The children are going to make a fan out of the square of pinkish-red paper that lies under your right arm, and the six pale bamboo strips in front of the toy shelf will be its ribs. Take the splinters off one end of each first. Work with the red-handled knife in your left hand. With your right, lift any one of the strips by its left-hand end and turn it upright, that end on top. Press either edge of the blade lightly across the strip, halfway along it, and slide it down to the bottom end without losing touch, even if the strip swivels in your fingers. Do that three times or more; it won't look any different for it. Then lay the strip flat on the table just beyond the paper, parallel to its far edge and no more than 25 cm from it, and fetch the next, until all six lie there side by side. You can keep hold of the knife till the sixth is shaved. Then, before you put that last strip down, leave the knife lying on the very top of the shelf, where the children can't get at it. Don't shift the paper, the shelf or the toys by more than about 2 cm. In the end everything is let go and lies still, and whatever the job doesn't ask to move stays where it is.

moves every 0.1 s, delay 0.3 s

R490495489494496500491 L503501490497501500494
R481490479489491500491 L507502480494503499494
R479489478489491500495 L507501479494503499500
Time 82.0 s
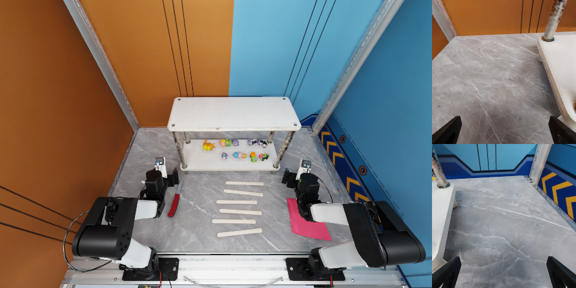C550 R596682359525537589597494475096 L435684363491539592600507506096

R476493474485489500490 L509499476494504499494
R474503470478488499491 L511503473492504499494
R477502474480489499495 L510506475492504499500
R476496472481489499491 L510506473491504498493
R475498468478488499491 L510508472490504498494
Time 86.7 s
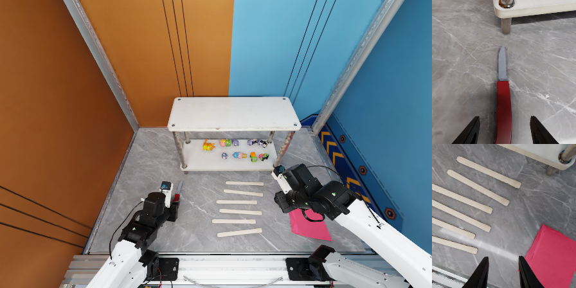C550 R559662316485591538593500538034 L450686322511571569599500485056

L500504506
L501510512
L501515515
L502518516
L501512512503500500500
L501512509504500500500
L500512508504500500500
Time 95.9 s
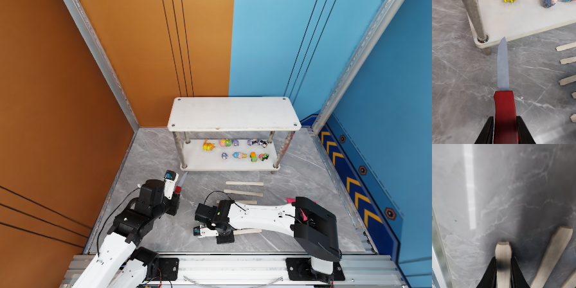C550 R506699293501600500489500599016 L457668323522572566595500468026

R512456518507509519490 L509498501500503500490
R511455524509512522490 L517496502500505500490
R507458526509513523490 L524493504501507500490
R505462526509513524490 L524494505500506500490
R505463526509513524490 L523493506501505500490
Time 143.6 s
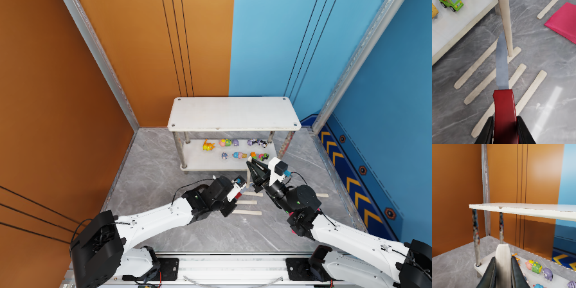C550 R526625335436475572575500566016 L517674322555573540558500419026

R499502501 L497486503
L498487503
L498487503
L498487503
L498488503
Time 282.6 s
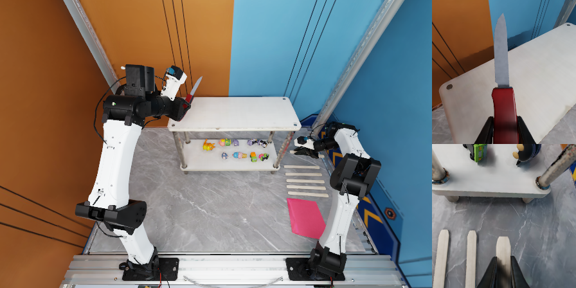C550 R601681389435573523508477597015 L472599378550551570582499442026

R492504487491501505490 L502508503502501500522
R492505488491501504490 L502509504500501500522
R493505489492500504490 L502510504499501500520
R494505492494500503490 L502510504
R495504495496500503490 L502510504
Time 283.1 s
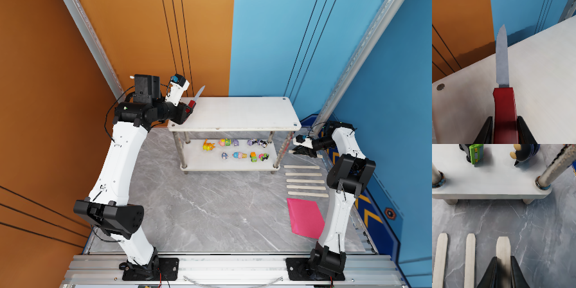C550 R600682387434572519510483598015 L473605381550551570581500442047

R496503498 L502509504
R497502499 L500498501
R498501500 L498488498
L497482497
R500499502 L497486496
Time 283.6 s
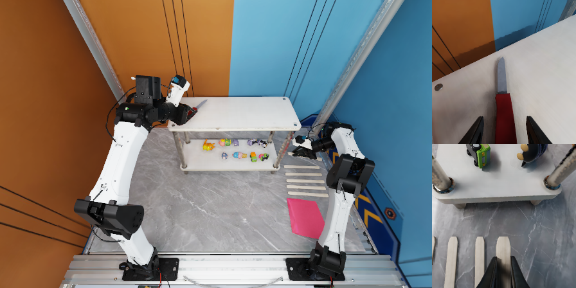C550 R599683385432572515510489599015 L473606381550551570581499442047

R500499502 L498498496495500501500
L499507497493500501500
L499510499492500501500
L499508499493500501500
L498506499494500501500
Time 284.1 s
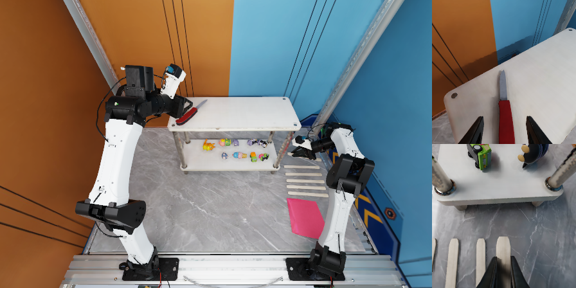C550 R598683384431571515510490599015 L472596380551547572581502442047

L498506498494500501500
L499508499494500501500
L500512500494500501500
L500516501493500501500
L500516502493500500500
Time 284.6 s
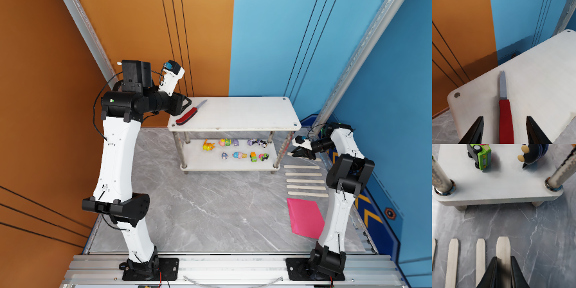C550 R598683385431571515510490599015 L471592379551547572581502442047

L500514502494500500500
L501513503495500500500
L501510502496500500500
L501506502
L501503501
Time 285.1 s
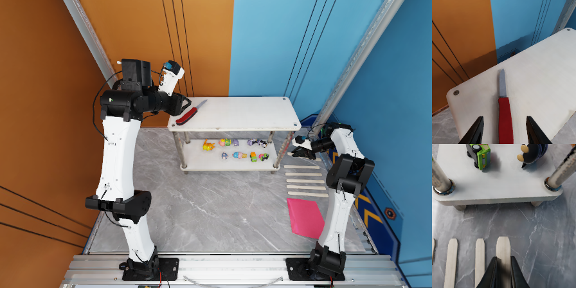C550 R598683385431571515510489599015 L471594379551550570581500442047

hold
L500498499
L500497499
L500497499
L500497499
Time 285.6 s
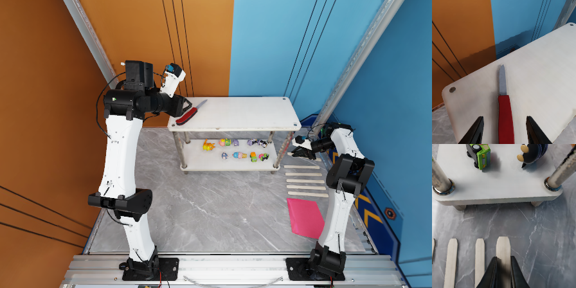C550 R598683385431571515510489599015 L471597379550552569581499442047

L500497499
L500498499
L500498499
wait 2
R499514500497500500490 L496496485
R498528500493500500490 L491494471
R497540500490500501490 L488488458
R498534499491500500490 L490478467507500500500
R498524496492500499490 L491477467507501500500
R500515496494500499490 L491486468505501500500
R499517495494500499490 L488495465
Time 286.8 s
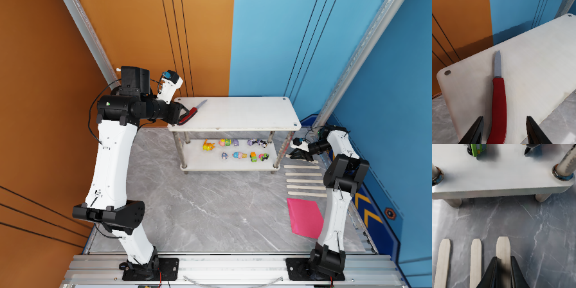C550 R597693386430571510510495599016 L468597368550554568582497442047

R499517495494500499490 L491496472
R500518494495500499490 L491491469
R500519494495500500490 L491494464
R500520494495500500490 L488498458
R500520494495500500490 L491499466
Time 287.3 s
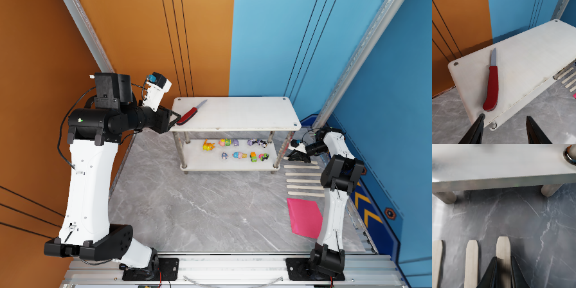C550 R597695386431571509510497599015 L464591356550550571582499443047

R500519494495500500514 L496502479498502501500
R500517494496500500511 L500506492497503501500
R500516494496500500509 L501510499496502502500
R500510494496500500500 L500509501497501502500
R501506495 L500508501497501502500
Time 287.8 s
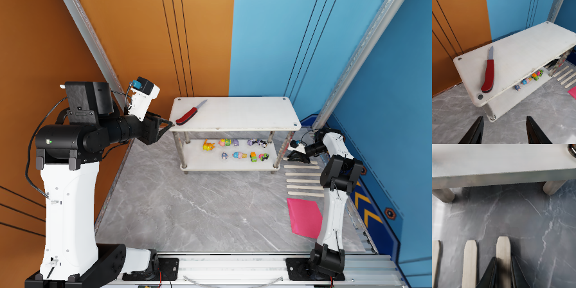C550 R597697386430571508510498600027 L461588345551548571582500442047

R501506495 L500507502
R501490496500500499500 L500505502
R501475496502500499500
R501463496504500498500
R502460498505500498500 L500497499
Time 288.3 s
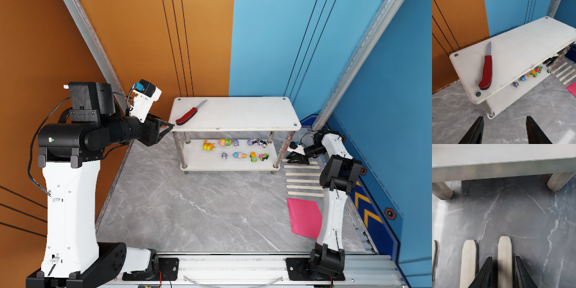C550 R596698386430571508510499600026 L461591345551552569581499441047

R502456491505500498522 L500497499
R502457485505500498522 L500497499
R502462482504500498511 L500497499
R503465487506500498500 L500497499
R506471493508500498500 L500497499
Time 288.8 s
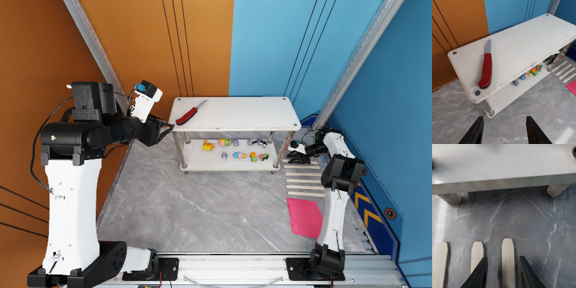C550 R595693382430571506510501600047 L461591346551552569581499441047

R507475494507500498500 L500497499
R506476496507500498500 L500497499
R505475496507500497500 L499498499
R504474496508500497500 L499498499
R505473496508499497500
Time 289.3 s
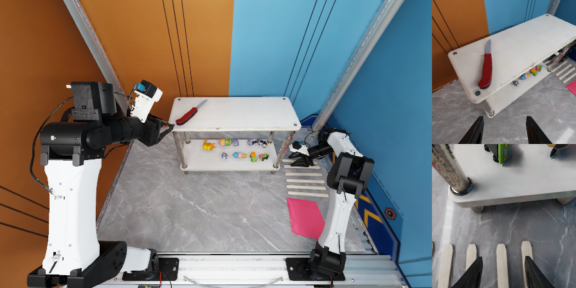C550 R595689377429571506510502599047 L461591345551552569581499441047

R506475498508499497500
R506478500507500498500
R505481500506500498500
R505481501506500498500
R505480502506500498500
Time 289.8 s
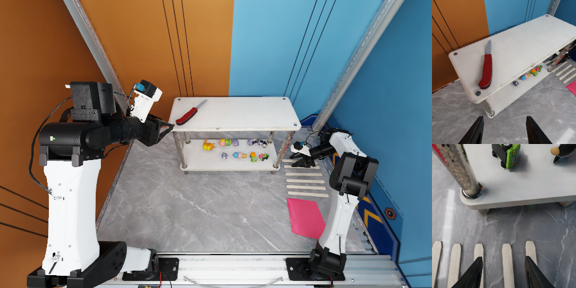C550 R595686375430571507510501600047 L461590345551552569581499441047

R505480502507500498500
R504482502506500498500
R503488501504500498500
R501496501
R500503500
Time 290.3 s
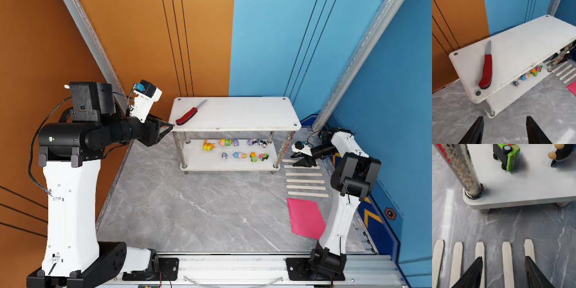C550 R596683375431571510510496599047 L461590345550552569581499441047

R500504500
R500504500
R499504500
R499504500
R499503500
R499503500
R499503499
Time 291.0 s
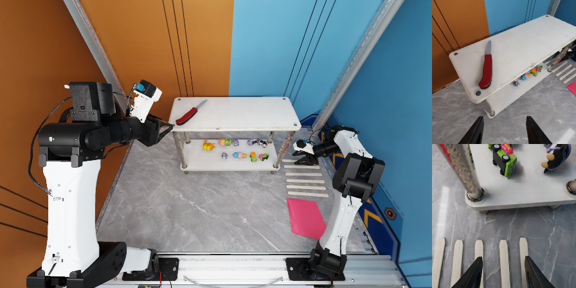C550 R597681375432572511510494599047 L461590345550552569581499441047

R500503499
R500503500
R500503500
R499503500
R500503500
R500502500
R500502500
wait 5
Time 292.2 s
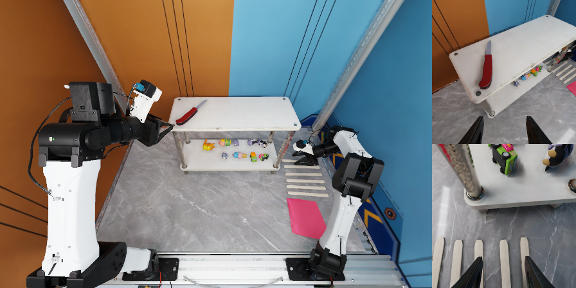C550 R597682375431572511510495599047 L461590345550551569581499441047

done
